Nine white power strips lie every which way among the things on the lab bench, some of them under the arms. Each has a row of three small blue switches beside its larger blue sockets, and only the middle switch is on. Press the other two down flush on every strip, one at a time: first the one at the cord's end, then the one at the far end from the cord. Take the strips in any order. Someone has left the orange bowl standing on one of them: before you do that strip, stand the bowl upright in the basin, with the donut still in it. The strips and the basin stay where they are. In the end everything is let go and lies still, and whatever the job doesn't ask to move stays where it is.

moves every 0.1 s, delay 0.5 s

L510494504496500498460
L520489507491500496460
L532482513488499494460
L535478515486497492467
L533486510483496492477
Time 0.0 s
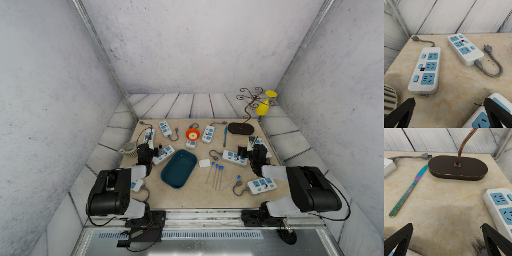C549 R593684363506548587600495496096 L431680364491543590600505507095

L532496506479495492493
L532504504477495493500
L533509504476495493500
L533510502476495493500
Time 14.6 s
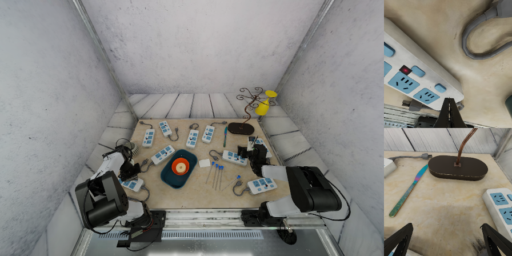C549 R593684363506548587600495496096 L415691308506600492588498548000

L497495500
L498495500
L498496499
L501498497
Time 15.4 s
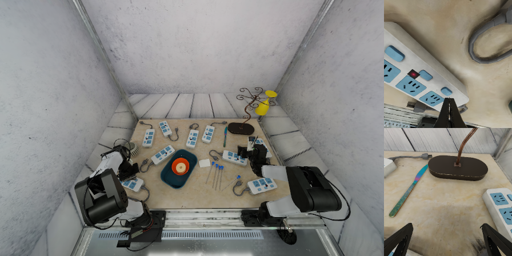C549 R593684363506548587600495496096 L412691308505600492588499548000

hold
hold
hold
L496502502500500502500
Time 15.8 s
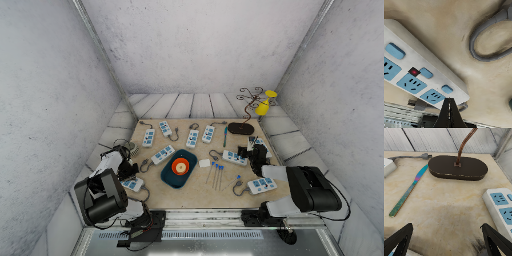C549 R593684363506548587600495496096 L413690307506599490588500548000

L492504504500500503500
L494509503498500502500
L496512502497500500500
L498514501496500499500
L499514500496500498500
L500513499496500498500
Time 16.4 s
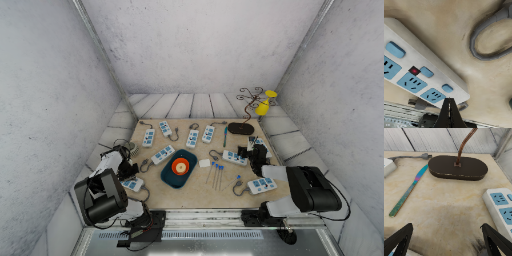C549 R593684363506548587600495496096 L412690307506599489588500548000

L500513499496500498500
L501514498497500498500
L502516497497500498500
L500506500502500501500
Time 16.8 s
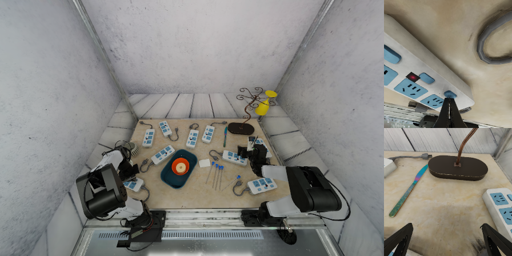C549 R593684363506548587600495496096 L412694306507598484588502548000

L499496504507500503500
L491489512513498507500
L483482519519496510500
L473483524522494512500
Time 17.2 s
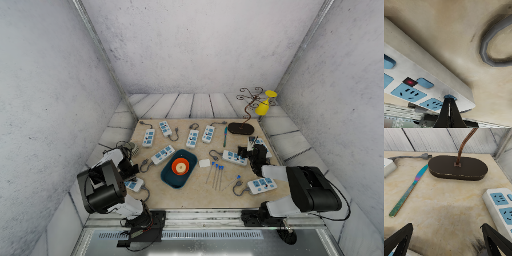C549 R593684363506548587600495496096 L412695306509598480588502548000

L466487526522492512500
L473494521516494509500
L470497521515494509500
L465498522516493510500
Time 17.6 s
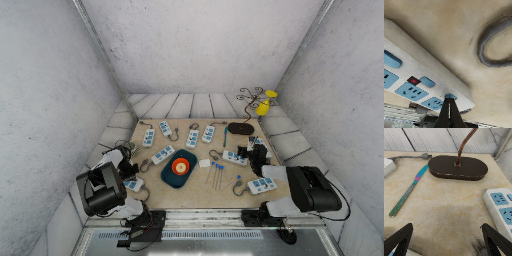C549 R593684363506548587600495496096 L411693308506599486587502549000

L471498518514494508500
L475501514511495506500
L480505510508496504500
L488510505504497501500
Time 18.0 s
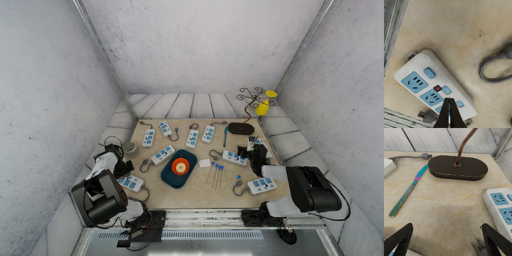C549 R593684363506548587600495496096 L402689313496600503583502556000

L495514501501498499500
L503517500498500497500
L505518498497500496500
L505520498497500495500
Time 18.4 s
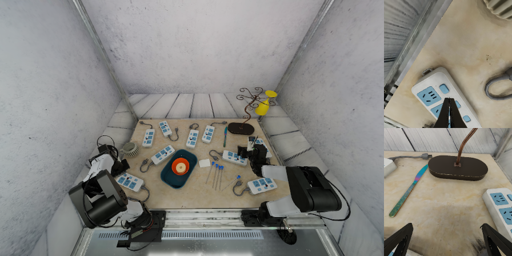C549 R593684363506548587600495496096 L393688316488599512579502562000

L506520497497500495500
L507520496496500495500
L507519496496500495500
L508518495496500495500
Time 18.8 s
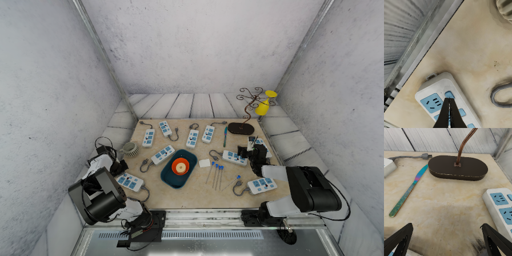C549 R593684363506548587600495496096 L391691316489599511577502564000

L509519494496500495500
L504501499503500501500
L499483506509500506500
L510480510507504505500
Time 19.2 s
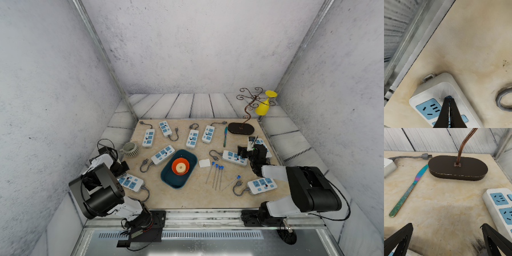C549 R593684363506548587600495496096 L391695315492599507577501564000

L520479517504509503500
L532486520500513500500
L539490523496516498500
L538491520496515498500
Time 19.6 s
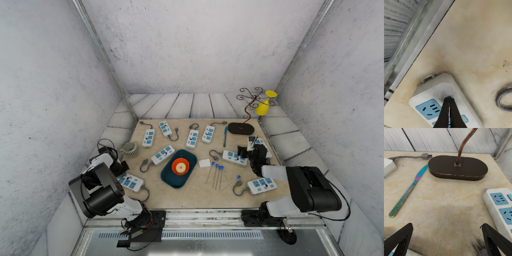C549 R593684363506548587600495496096 L392695315493600507577501564000

L538493519495514498500
L540496517493513498500
L539498517493513498500
L540498517493513498500
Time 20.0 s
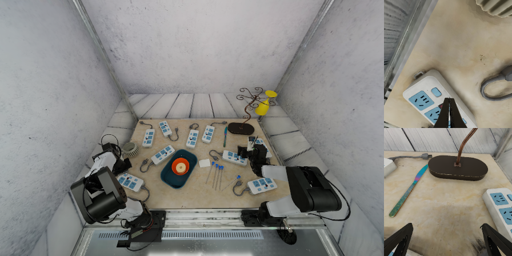C549 R593684363506548587600495496096 L398689320491599510583501555000

L540499516493513498500
L539499516493513498500
L540501516493513498500
L540502516493513498500
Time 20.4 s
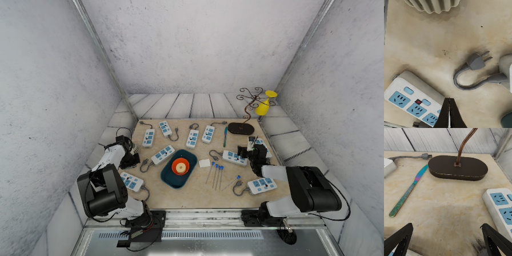C549 R593684363506548587600495496096 L410687327495600506592502539000

L538503515493513498500
L527502509495508498500
L523503506495507498500
L522504504495506498500
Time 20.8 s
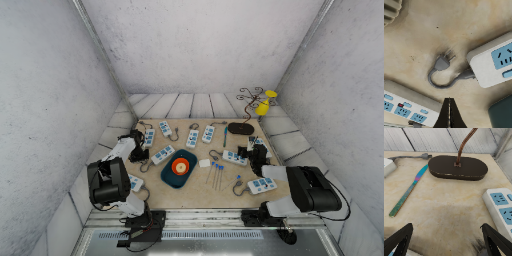C549 R593684363506548587600495496096 L422686333497600500598503522000

L522505506496507498500
L522505506496507497500
L519504504497506497500
L514503503498504497500
